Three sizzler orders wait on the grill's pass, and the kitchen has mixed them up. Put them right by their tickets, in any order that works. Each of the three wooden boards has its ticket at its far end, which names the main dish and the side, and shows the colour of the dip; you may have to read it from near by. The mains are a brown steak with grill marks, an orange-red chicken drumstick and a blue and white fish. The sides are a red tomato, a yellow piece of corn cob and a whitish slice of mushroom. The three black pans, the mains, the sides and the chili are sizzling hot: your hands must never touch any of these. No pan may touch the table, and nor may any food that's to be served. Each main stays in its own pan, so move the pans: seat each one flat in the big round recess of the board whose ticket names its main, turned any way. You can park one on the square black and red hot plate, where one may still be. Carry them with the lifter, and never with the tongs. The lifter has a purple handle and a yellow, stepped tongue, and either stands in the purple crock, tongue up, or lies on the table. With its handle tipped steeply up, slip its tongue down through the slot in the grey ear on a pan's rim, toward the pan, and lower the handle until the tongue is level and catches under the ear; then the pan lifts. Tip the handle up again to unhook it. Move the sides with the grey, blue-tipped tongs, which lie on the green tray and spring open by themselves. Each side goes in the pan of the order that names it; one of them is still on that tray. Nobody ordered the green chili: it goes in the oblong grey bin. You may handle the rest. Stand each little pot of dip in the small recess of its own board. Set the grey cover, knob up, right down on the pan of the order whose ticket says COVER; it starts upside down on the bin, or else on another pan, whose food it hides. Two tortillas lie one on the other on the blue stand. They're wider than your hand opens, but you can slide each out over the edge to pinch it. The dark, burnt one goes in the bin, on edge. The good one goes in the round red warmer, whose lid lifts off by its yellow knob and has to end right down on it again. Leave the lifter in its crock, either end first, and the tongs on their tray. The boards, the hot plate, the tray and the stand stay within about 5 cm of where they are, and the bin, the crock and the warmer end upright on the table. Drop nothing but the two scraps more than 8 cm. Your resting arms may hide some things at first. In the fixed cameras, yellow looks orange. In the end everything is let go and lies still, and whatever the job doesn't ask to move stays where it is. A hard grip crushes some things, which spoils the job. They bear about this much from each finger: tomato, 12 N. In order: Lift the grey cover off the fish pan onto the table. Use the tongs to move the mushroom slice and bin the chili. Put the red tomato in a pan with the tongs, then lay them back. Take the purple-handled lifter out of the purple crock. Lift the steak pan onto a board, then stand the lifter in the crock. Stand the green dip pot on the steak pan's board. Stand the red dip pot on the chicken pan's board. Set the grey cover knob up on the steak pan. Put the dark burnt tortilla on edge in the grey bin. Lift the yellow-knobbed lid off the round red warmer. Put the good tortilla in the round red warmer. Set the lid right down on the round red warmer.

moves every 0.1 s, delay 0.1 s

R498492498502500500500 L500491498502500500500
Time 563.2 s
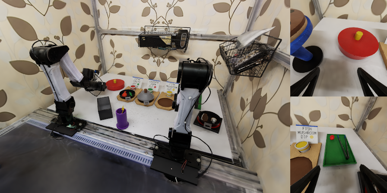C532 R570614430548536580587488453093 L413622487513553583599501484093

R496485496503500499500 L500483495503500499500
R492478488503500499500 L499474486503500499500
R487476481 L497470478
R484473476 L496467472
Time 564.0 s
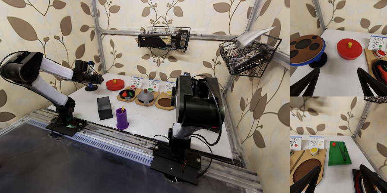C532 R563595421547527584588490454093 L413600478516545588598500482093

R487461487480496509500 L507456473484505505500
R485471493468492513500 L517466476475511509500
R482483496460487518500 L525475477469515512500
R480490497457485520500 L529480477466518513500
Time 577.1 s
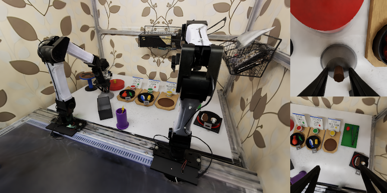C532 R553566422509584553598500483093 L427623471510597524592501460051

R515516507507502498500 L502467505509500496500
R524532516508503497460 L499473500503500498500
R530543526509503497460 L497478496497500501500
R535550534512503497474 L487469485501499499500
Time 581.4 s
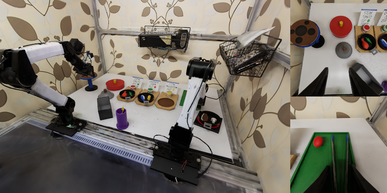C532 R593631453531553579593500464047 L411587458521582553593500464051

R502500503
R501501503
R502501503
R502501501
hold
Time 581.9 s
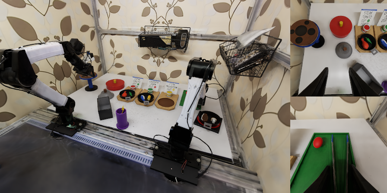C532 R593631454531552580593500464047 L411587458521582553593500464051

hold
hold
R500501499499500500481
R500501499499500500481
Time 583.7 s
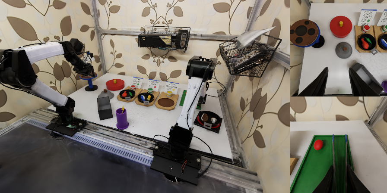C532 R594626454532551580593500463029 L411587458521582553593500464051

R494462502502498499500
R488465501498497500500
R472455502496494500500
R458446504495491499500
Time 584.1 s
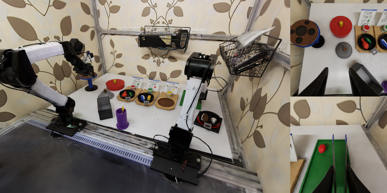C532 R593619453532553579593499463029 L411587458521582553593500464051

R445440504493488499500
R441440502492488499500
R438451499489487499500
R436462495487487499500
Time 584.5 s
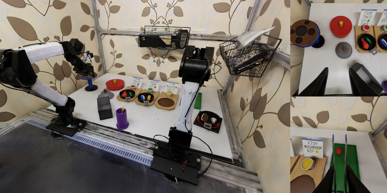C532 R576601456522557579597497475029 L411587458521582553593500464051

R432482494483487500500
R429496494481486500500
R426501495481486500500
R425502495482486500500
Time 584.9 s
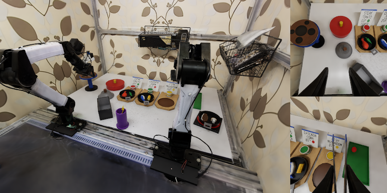C532 R552593457510569572600493493029 L411587458521582553593500464051

R424505496482486500500
R424506496482486500500
R425506496483486500500
R425505496483487500500
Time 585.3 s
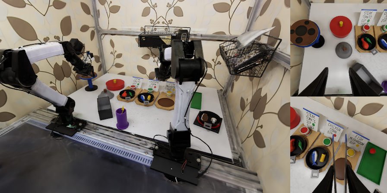C532 R526593458498580560599493513029 L411587458521582553593500464051

R425506496483487500500
R425507496483487500500
R428510494483487499500
R432513492483487499500
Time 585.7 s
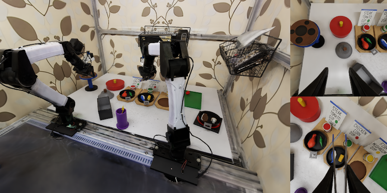C532 R500594460490588546595494531029 L411587458521582553593500464051

R447518491484490499500
R461521490486493500500
R480524489488497500500
R491524492492499501500
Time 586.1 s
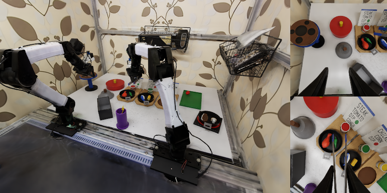C532 R483598460488593535591496542029 L411587458521582553593500464051

R495518495495500501500
R495514497497500502500
R495511499498500503500
R494510499498500503500
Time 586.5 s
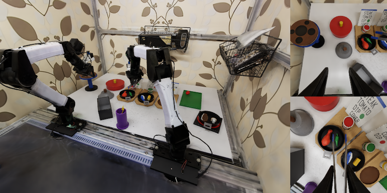C532 R482603458489595529590497543029 L411587458521582553593500464051

R494508499498500503500
R494506500
R494506500
R494506500
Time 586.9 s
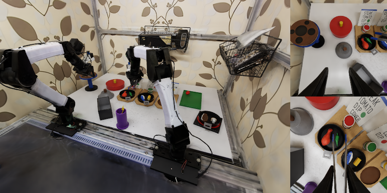C532 R482603458489595528590497543029 L411587458521582553593500464051

R495505501
R497505500
R498503500
hold
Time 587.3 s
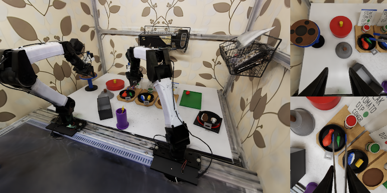C532 R481605458487595527590500543029 L411587458521582553593500464051

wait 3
R500503499499500499500
R499506499498500498500
R499511499497500498500
R499513499498500498500
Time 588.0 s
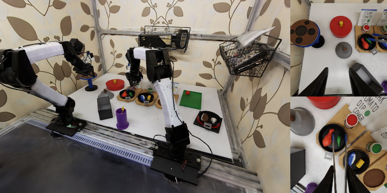C532 R481607458487596526590500543029 L411587458521582553593500464051

R499510500
R499509500500499499500
R499509500
R499509500
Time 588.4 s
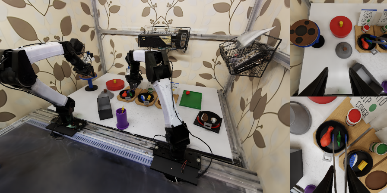C532 R481611458488596524590500543029 L411587458521582553593500464051

R499507500
R499505500
R499502501
hold
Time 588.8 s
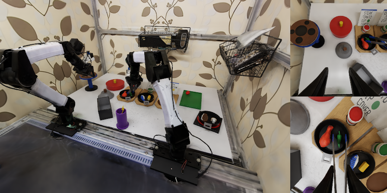C532 R481613458488596524590500543029 L411587458521582553593500464051

hold
hold
R499501499500499499495
R500500499500500499495
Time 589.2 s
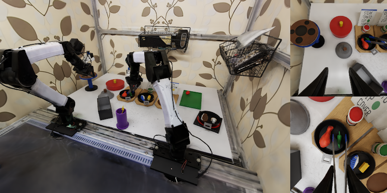C532 R481613458488596524590500543028 L411587458521582553593500464051

R500500500500500499491
R501500500500500499491
R501500500500500499491
R501499500500500500494
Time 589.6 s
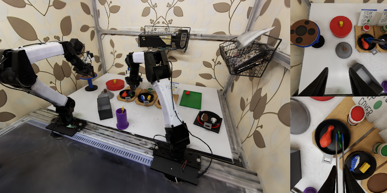C532 R480613458488596524590500543018 L411587458521582553593500464051

R501498500500500500495
R501498500500500500495
R501498500500500500506
hold
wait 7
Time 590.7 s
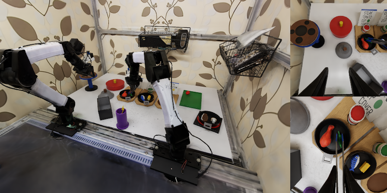C532 R480613457488597523590500543017 L411587458521582553593500464051

hold
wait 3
R500489502502500501500
R500479502504500502500
R500472502506500503500
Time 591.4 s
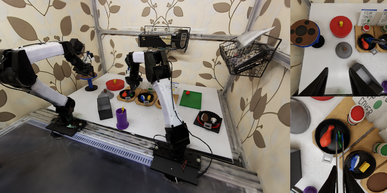C532 R480613458488596524590500543017 L411587458521582553593500464051

R500469500507500503500
R501460499508500504500
R502453498509500504500
R504457493505500502500
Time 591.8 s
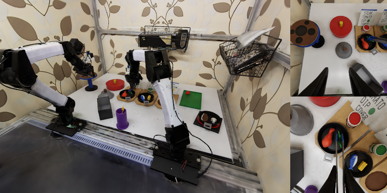C532 R480608458487595527590500544017 L411587458521582553593500464051

R506464488500500500500
R504463479
R502461470497499499500
R490462458497496499500
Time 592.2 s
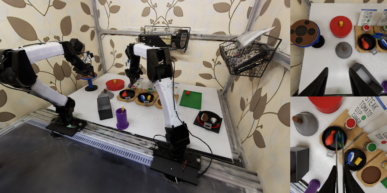C532 R481600457486595529590500544017 L411587458521582553593500464051

R477459451499494500500
R466460445500493501500
R462463443501493501500
R463471444501493501500
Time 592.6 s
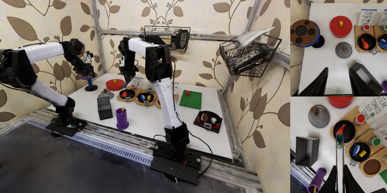C532 R472590443485596524586500552017 L411587458521582553593500464051

R465478446501494501500
R465486446500495501500
R465493445500495500500
R468501449500496500500
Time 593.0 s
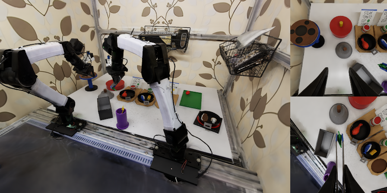C532 R460585428482596523580500560017 L411587458521582553593500464051

R471505454500496500500
R482510472
R490512487503502503500
R496517498502503502500
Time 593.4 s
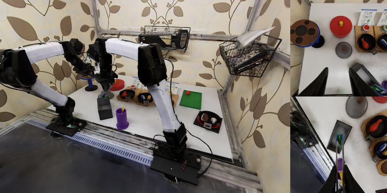C532 R449590411484597518573500568017 L411587458521582553593500464051

R497518503502503502500
R497508505503503503500
R498503504502503502500
R499498503502503502500
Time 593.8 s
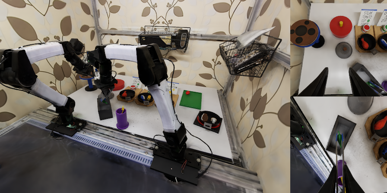C532 R448596410485597517574500567017 L411587458521582553593500464051

R500496503502503502500
R500496503502503502500
R500497503502503502500
R501497502502502502500
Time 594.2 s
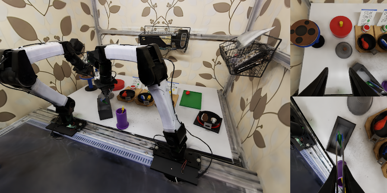C532 R448596411484597518574500567017 L411587458521582553593500464051

R501497501
R502497499
R501495499
R501495499
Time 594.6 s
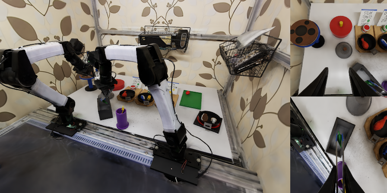C532 R448597411483597519576500565017 L411587458521582553593500464051

R501498500
hold
hold
hold
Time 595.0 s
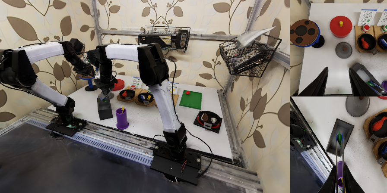C532 R448595411483596520576500565017 L411587458521582553593500464051

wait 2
R500501500500500499514
R500501500500500499512
R500501500500500499507
hold
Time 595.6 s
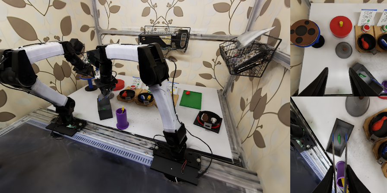C532 R448596411483596520576500565030 L411587458521582553593500464051

hold
hold
hold
hold
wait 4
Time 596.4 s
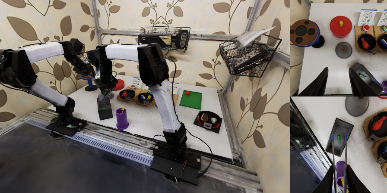C532 R448595411483596520576499565030 L411587458521582553593500464051

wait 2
R500502500
R500502500
R501491499501500502500
R502480498503500505500
R501483499502500503500
R500486499500500501500
R510479503501502502500
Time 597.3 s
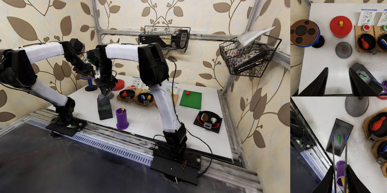C532 R448594411483596521576500565030 L411587458521582553593500464051

R520477507502504502500
R544487514501508501500
R565489522503512502500
R578490527504514503500
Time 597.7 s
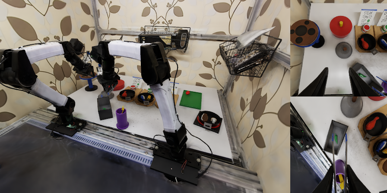C532 R455592414484596521579499561030 L411587458521582553593500464051

R576489530506514505500
R570491532508512505500
R568495531507511504500
R564496529507510504500
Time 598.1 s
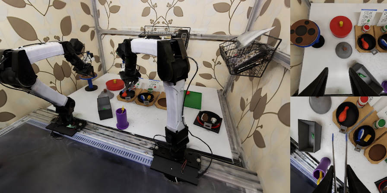C532 R482591425489596527590498543030 L411587458521582553593500464051

R560496527507509504500
R547501522505506504500
R537505519503504503500
R522504513502501503500
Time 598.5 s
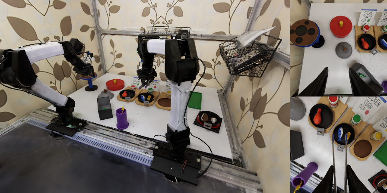C532 R504592434493595531596497528030 L411587458521582553593500464051

R512503508502499503500
R503503503501497503500
R498503501501497503500
R496503500500497502500
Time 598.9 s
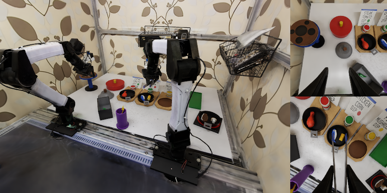C532 R509592437494594532597498526030 L411587458521582553593500464051

R497503500500497502500
R497503499500498502500
R498503500500498502500
R498503500
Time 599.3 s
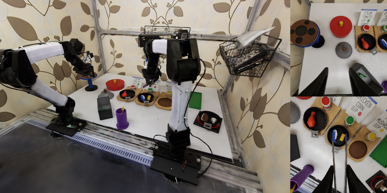C532 R509592437493594532596498527030 L411587458521582553593500464051

R499502500
hold
hold
hold
